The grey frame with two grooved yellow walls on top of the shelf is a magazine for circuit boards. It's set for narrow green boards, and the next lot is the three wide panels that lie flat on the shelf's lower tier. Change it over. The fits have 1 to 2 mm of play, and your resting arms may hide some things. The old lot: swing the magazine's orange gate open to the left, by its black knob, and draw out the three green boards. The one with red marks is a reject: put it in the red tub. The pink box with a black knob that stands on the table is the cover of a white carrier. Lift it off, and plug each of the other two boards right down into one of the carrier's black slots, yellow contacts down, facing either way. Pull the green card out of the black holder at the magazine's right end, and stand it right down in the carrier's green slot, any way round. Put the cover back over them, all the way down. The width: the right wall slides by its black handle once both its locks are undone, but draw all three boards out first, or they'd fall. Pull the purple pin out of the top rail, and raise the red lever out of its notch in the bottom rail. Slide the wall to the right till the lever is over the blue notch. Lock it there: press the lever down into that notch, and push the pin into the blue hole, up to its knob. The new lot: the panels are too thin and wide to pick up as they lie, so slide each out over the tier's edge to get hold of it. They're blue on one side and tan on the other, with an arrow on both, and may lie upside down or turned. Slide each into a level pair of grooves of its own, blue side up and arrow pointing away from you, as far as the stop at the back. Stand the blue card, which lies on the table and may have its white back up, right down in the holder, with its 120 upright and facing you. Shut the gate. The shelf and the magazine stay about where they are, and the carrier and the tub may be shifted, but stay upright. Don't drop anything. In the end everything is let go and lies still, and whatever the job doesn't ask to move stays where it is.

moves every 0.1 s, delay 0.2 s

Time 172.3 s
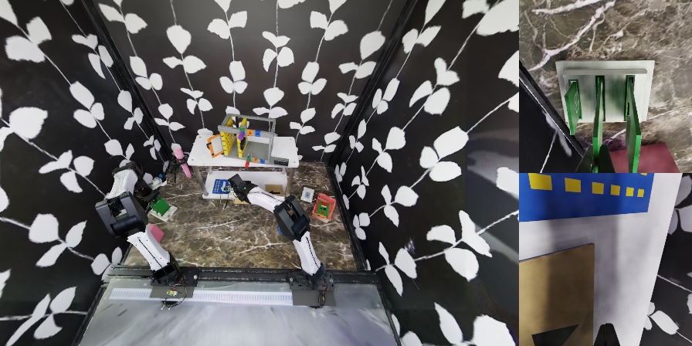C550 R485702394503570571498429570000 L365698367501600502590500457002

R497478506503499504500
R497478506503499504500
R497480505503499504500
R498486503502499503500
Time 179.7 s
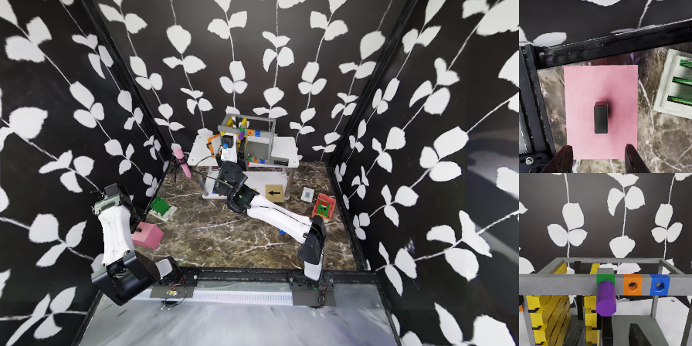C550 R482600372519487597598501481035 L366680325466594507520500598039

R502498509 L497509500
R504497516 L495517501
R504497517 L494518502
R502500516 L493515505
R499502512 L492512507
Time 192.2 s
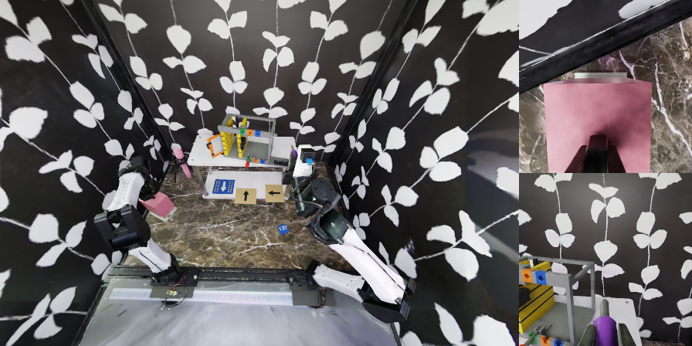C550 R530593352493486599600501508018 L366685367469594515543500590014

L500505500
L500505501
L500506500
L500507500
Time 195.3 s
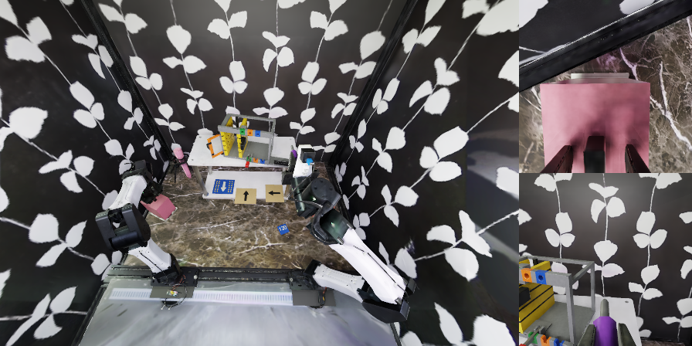C550 R530593352493487599600500508018 L366690366470594514543500591039

L527461495507504505493
L536458497513507508493
L542460497516509510495
L539466497516509510500
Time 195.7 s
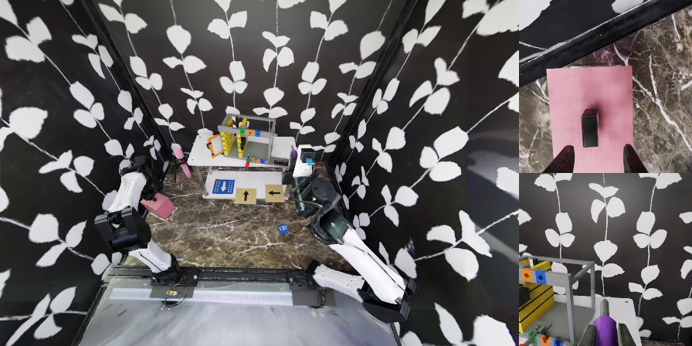C550 R530593352493487599600500508018 L372682367470594518546498589035

L528476500514506509500
L526480501513505509500
L527478501514505510500
L526478501514505509500
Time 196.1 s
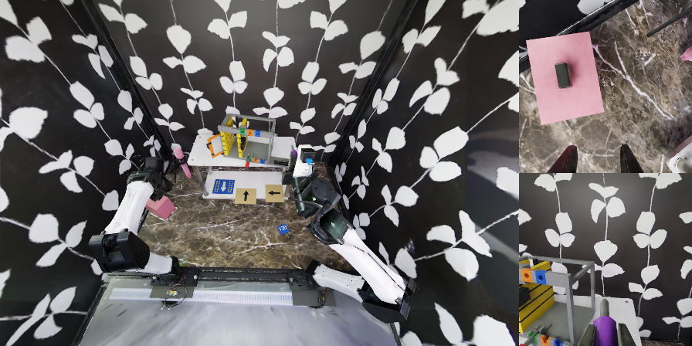C550 R530593352493487599600500508018 L386673365467588534558490581033

L527475501516505509500
L527474502517505509500
L525476502516505508500
L526474502516505508500
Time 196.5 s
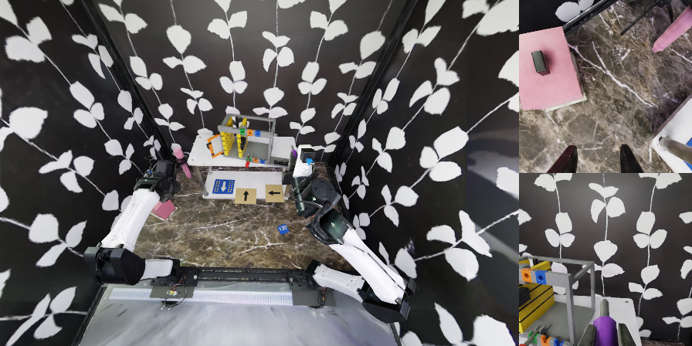C550 R530593352493487599600500508018 L398669364466581547567486573033

L527473503517505508500
L527475503516505508500
L527474502517505507500
L527473502518505507500
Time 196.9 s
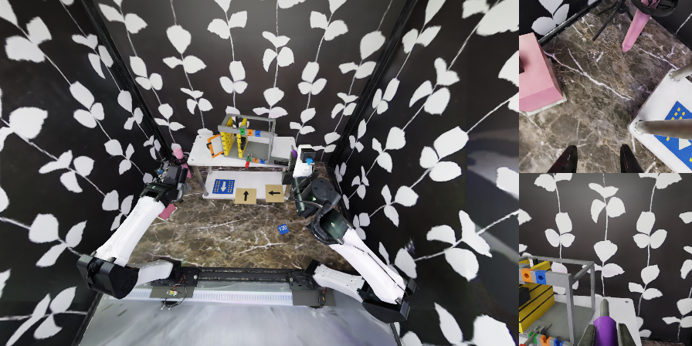C550 R530593352493487599600500508018 L410664364467573560577483562033

L526473502517505506500
L528472503518505506500
L529471503518505505500
L528472502517505505500
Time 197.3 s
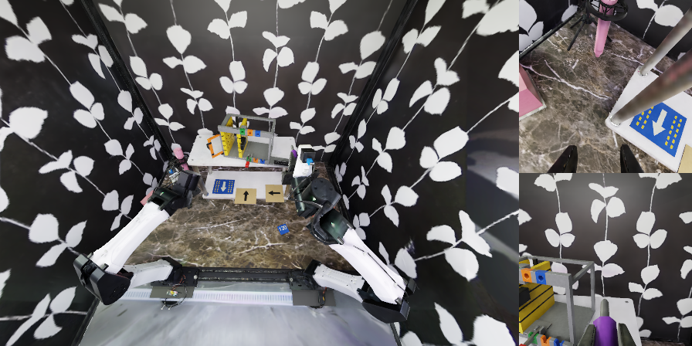C550 R530593352493487599600500508018 L422659364471563572584481550033

L529471502518506504500
L530470502518506505500
L529471502517506505500
L531469502517507504500
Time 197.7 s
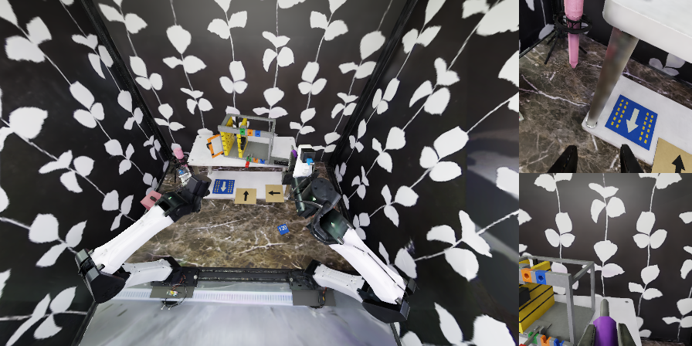C550 R530593352493487599600500508018 L434654364477552582590479538032

L532470502517507505500
L532473502516507505500
L534474502516508505500
L535472502517508505500
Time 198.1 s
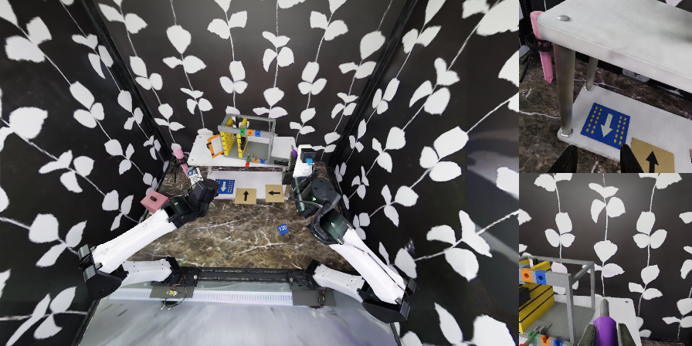C550 R530593352493487599600500508018 L446647363486539591594478524032

L534472501516508504500
L535471501516508504500
L536470500516509504500
L533471499515508503500
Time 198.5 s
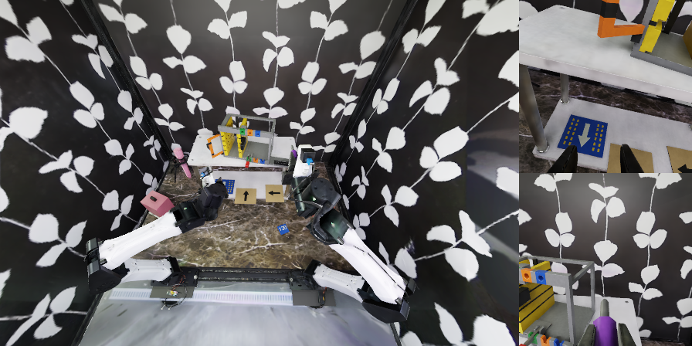C550 R530593352493487599600500508018 L458642362495527596598481510032

L535471498516509504500
L537471498516510504500
L534473498515509504500
L533475497514510504500
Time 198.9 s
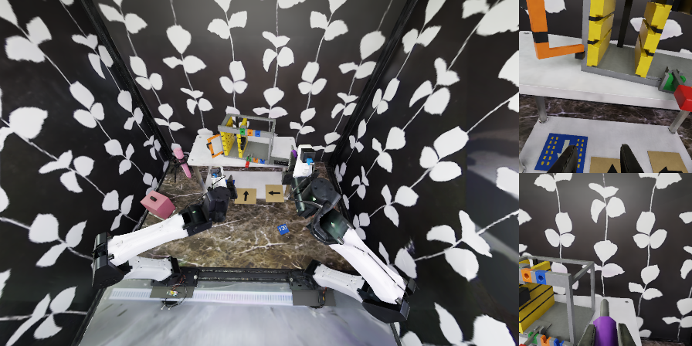C550 R530593352493487599600500508018 L470637362505515599599486497032

L531478497513510503500
L529481496511510503500
L526483497510509503500
L519485497508507502500
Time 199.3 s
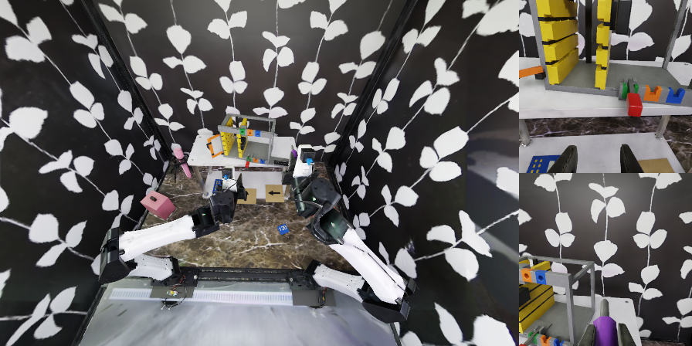C550 R530593352493487599600500508018 L480633361514505599599494487032

L512488501505504500500
L508490504504503499500
L506491506503502499500
L505490507503501498500
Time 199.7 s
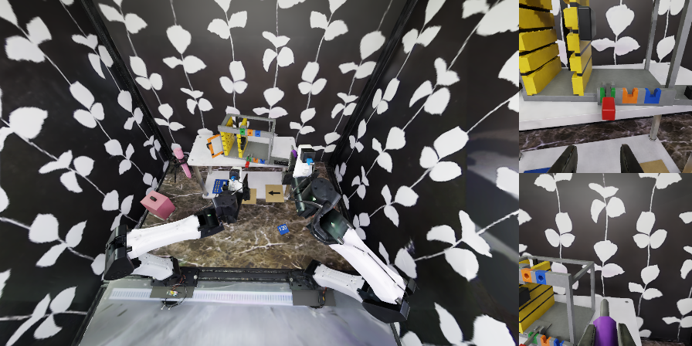C550 R530593352493487599600500508018 L485632361519502598598499481032

L504488508503501497500
L503486509503500497500
L502485509503500497500
L501485506503501496500
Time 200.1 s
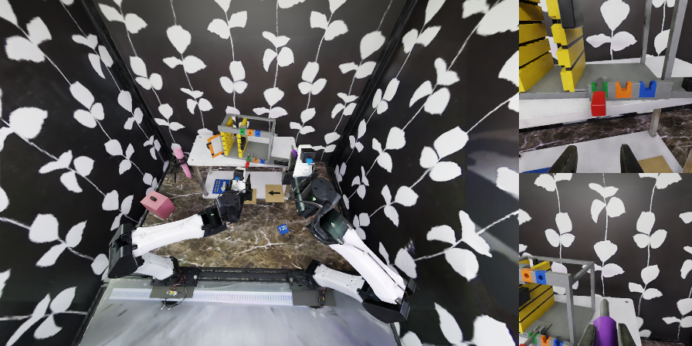C550 R530593352493487599600500508018 L488635363520503598598502480032

L500485503503501496500
L499485502503501496500
L499485501503501496500
L499485501503501496500
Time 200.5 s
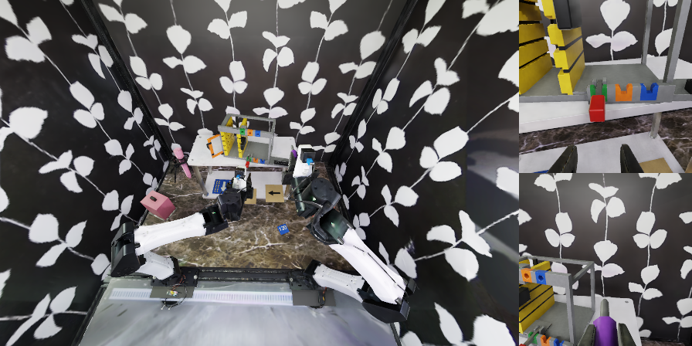C550 R530593352493487599600500508018 L488635364519503598598503480032

L499485501503500496500
L499485501503500496500
L499488501502500497500
L499493501
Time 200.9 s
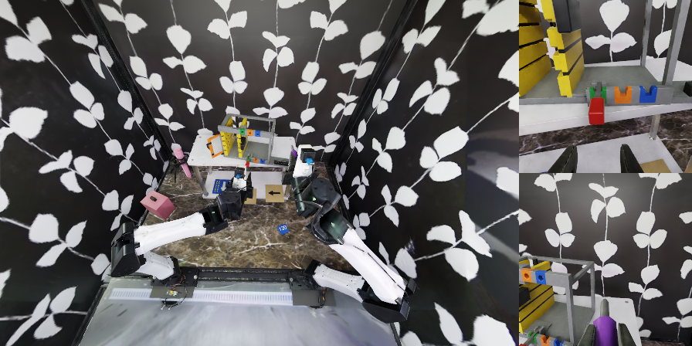C550 R530593352493487599600500508018 L488633365520502598598502480032

L499498500
hold
hold
hold
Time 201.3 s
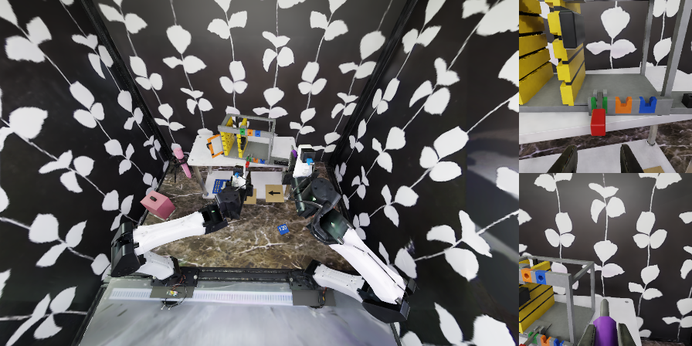C550 R530593352493487599600500508018 L488631365520500598598500480032

L501500508
L502500514
L502500519
L505505518
L507507513
L507507510
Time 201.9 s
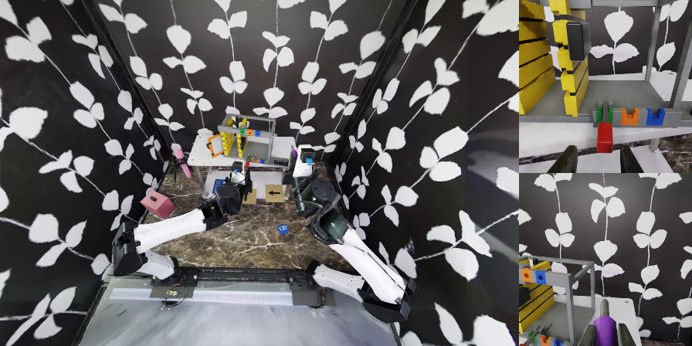C550 R530593352493487599600500508018 L487629369519499598598499481032

L507505509
L506504510
L505505511
L505505511
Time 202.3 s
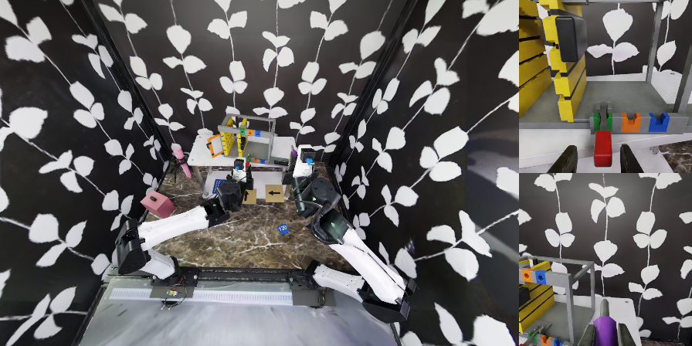C550 R530593352493487599600500508018 L488630372520500598598499480032

L505506509
L505506506499500501495
L504506503499500501495
L503506502499500501495
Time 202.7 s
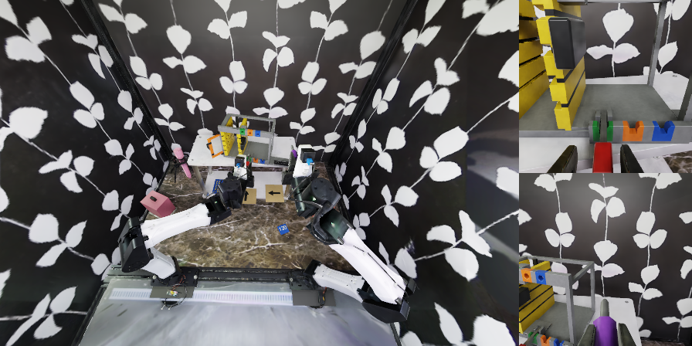C550 R530593352493487599600500508018 L489630375520500598598499480031

L503505502499500501495
L503505502
L503505502
L502504501
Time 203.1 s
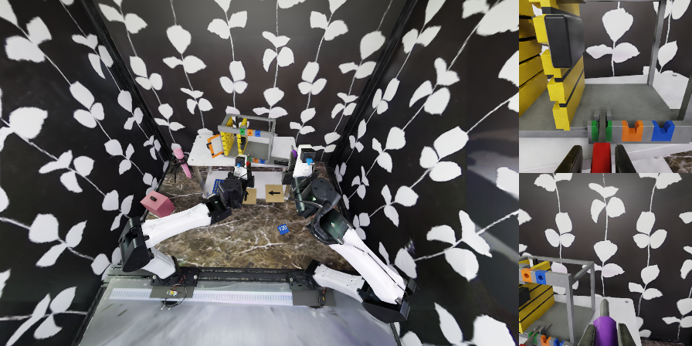C550 R530593352493487599600500508018 L489630375520500598598499480024

L501502501
hold
hold
L500501500500500500495
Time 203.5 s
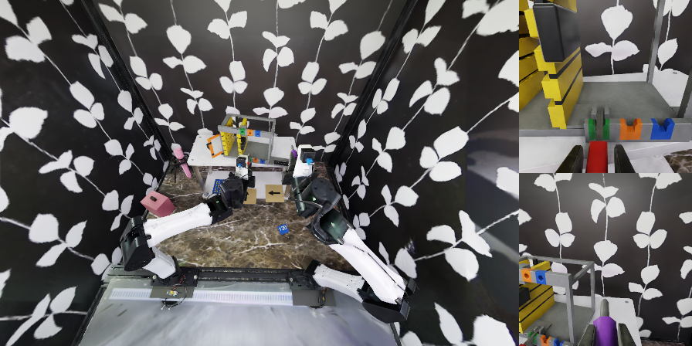C550 R530593352493487599600500508018 L490631375520500598598500480024

L500502500500500500495
L500502500500500500495
L500502500500500500495
L500501500500500500495
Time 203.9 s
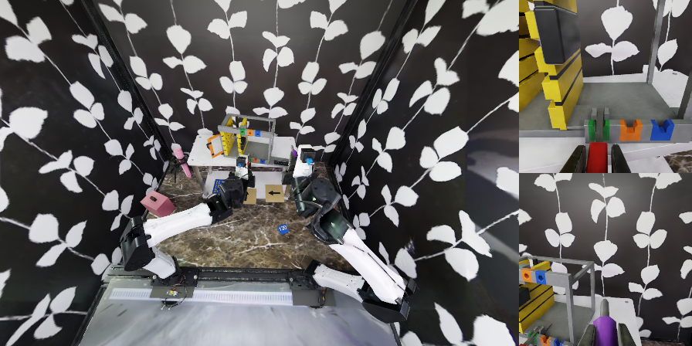C550 R530593352493487599600500508018 L490631375520500598598500480019

L500501500500500500495
L500501500500500500495
L500501500500500500495
L500501500500500500495
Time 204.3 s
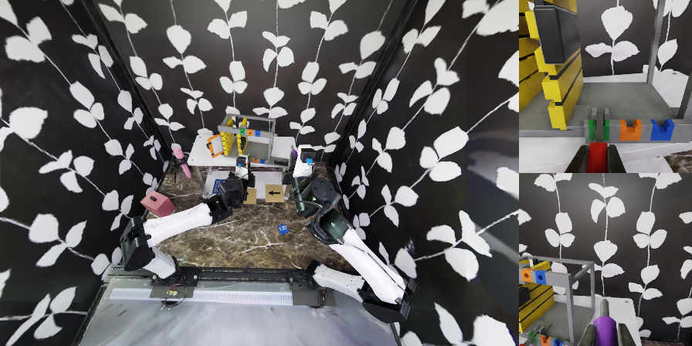C550 R530593352493487599600500508018 L490631375520500598598500480014

L500497500500500500509
L500492501
L500488502
L500483503
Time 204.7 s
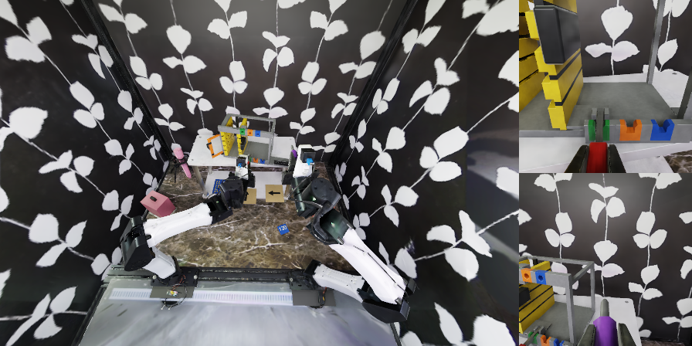C550 R530593352493487599600500508018 L490631375520500598598500480014

L501480505
L501477506
L501479507
L501481508
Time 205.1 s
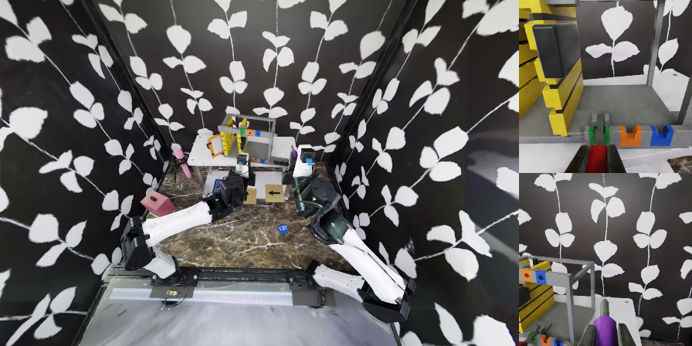C550 R530593352493487599600500507018 L490628376519502598598501481014

L501482509
L501483510
L501485511
L502486512
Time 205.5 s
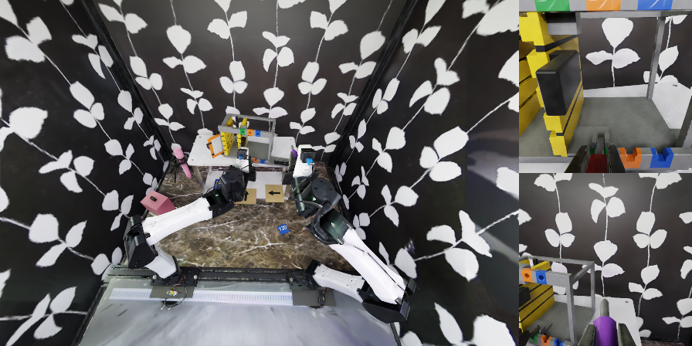C550 R530593352493487599600500507018 L491624378519501598598500481014

L501490509
L500494505
L499497502
L499497502
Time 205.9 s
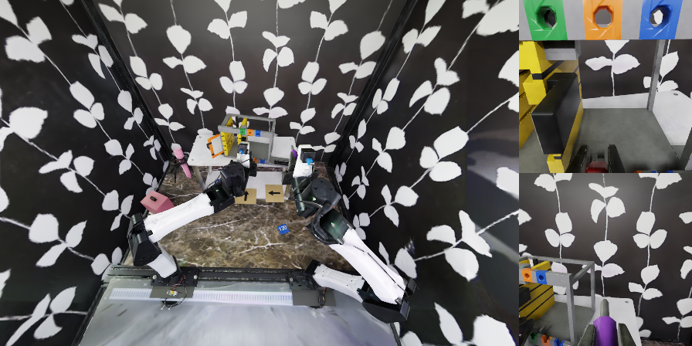C550 R530593352493487599600500507018 L491620381519500598598500481014

L499497502
L499497502
L499497501
L499498501
L499498501
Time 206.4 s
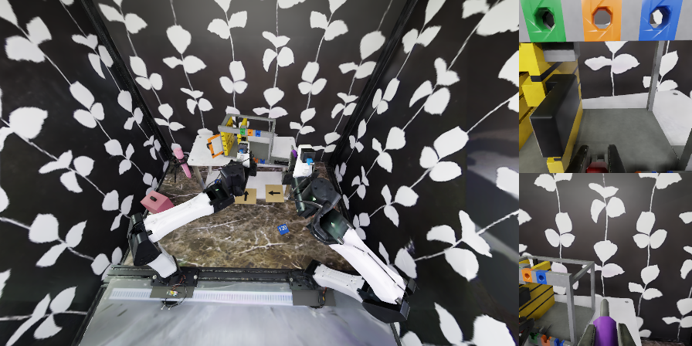C550 R530593352493487599600500507018 L491620381520501598598500480014

L499498501
L499498500
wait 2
L499499500500500499518
L499499500500500499518
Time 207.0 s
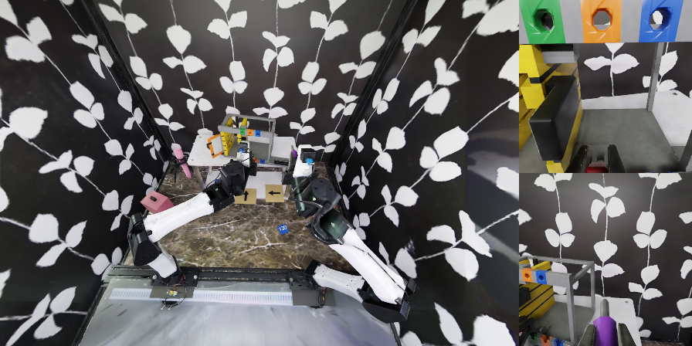C550 R530593352493487599600500507018 L491620382520501598598500480014

L500499499500500499511
L503500497
L503500497
L502500498
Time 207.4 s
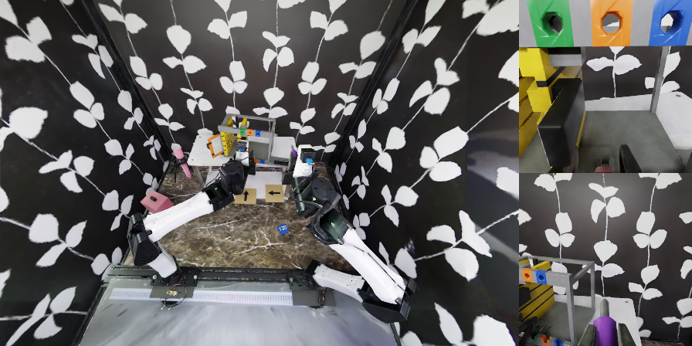C550 R530593352493487599600500507018 L490620382519501598598500481032

L499500488
L497500477
L494500468
L490498462
L478484467500499501506
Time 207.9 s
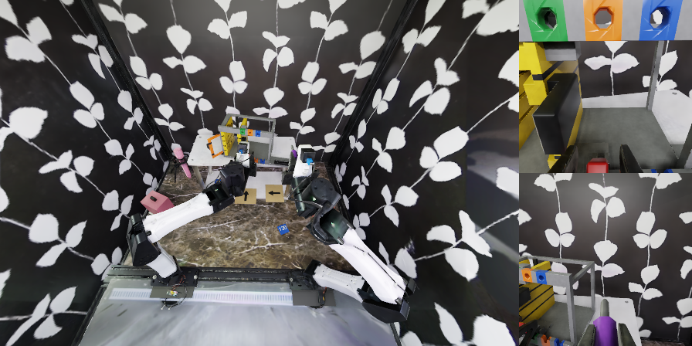C550 R530593352493487599600500507018 L491620379521501598598500479032

L470474473498498503506
L473474493499497502500
L481478510500497501500
L493492520
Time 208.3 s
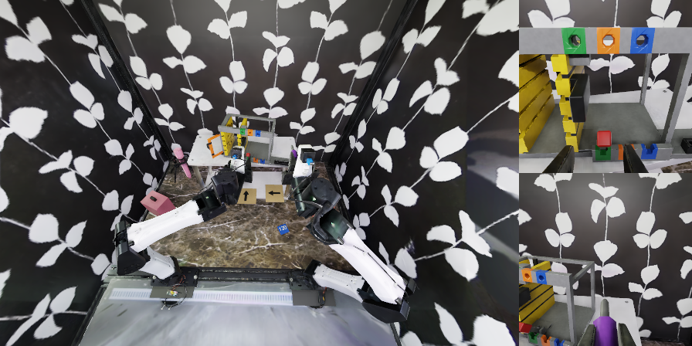C550 R530593352493487599600500507018 L487614370522500598598499478037

L499505524498499504500
L506512521497501505500
L507511516497502505500
L504507511498501503500
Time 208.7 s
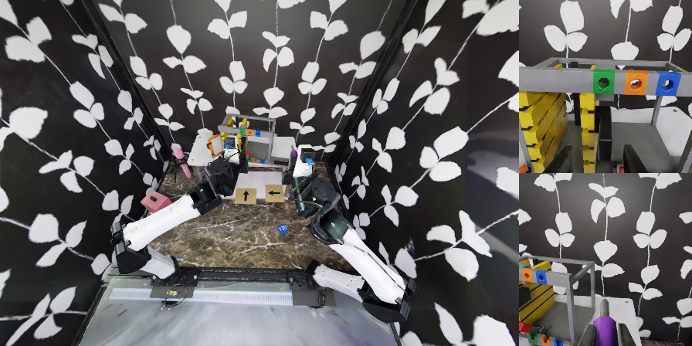C550 R530593352493487599600500507018 L484608375518498598598497482037

L502504508499501503500
L501504508
L501504510
L502504511
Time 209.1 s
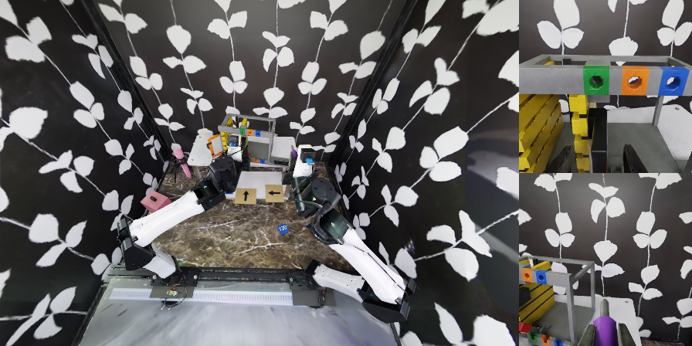C550 R530593352493487599600500507018 L485609379519499598598498481037

L502504510
L502504507
L501505504
L500504502
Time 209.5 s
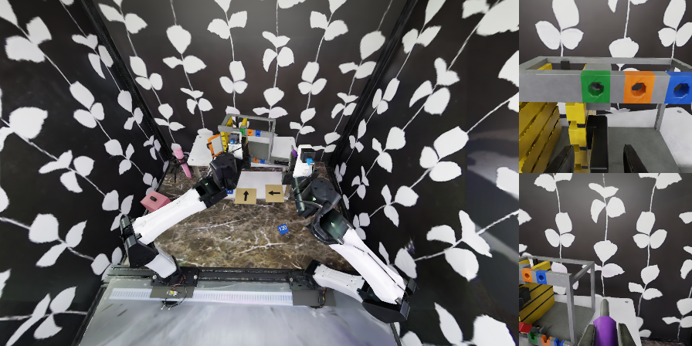C550 R530593352493487599600500507018 L486609382519499598598498481037

L500505502498500503500
L500505502498500503500
L499505502
L500506502
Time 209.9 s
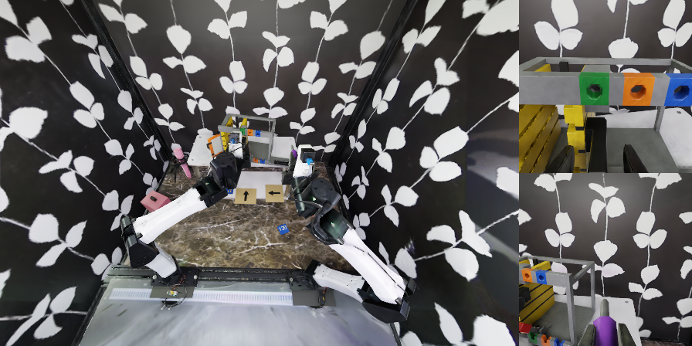C550 R530593352493487599600500507018 L486609382519499598598498481037

L500505501
L500503501
hold
hold
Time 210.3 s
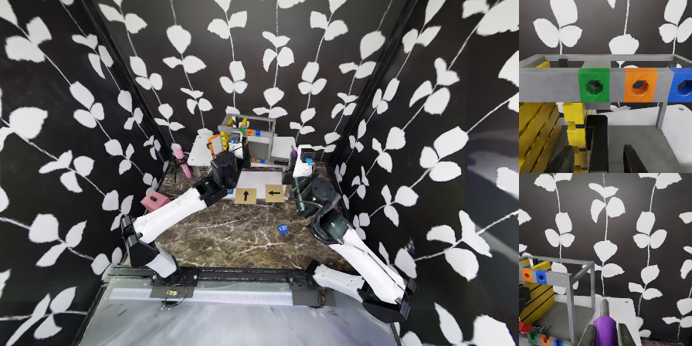C550 R530593352493487599600500507018 L486610382519501598598499481037

L500499500501500500463
L500499500501500500463
L500499500501500500485
L499499500501500499489
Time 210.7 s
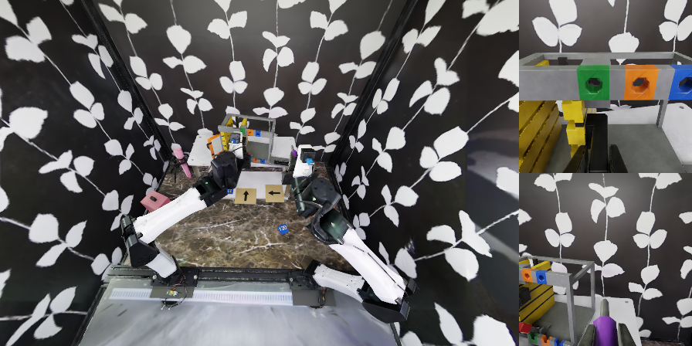C550 R530593352493487599600500507018 L486611383520501598598500480014

L500499500501500499489
L500499500501500499489
L503501499
L506502499
L511502498
L516502497
L519502498
L522502497
L522502497
